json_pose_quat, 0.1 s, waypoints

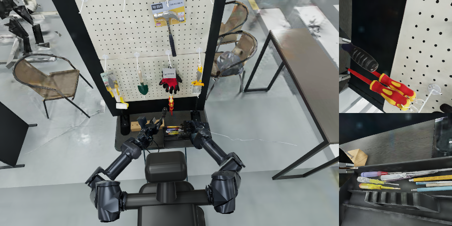R 565 -124 143, 43 42 -80, -89 5 -46, 3. L 567 43 257, 85 -43 -29, -31 -87 38, 46. Camera -159 -25 1448, 55 -1 -84, -6 -100 -3
{"right": {"position": [0.565, -0.124, 0.143], "rotation": [0.318, -0.689, 0.651, -0.015], "gripper": 0.003}, "left": {"position": [0.567, 0.043, 0.257], "rotation": [0.252, 0.804, -0.022, 0.539], "gripper": 0.046}}

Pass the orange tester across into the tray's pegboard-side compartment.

{"right": {"position": [0.571, -0.135, 0.141], "rotation": [0.302, -0.696, 0.651, -0.026], "gripper": 0.000}, "left": {"position": [0.572, 0.036, 0.262], "rotation": [0.243, 0.804, -0.035, 0.542], "gripper": 0.048}}
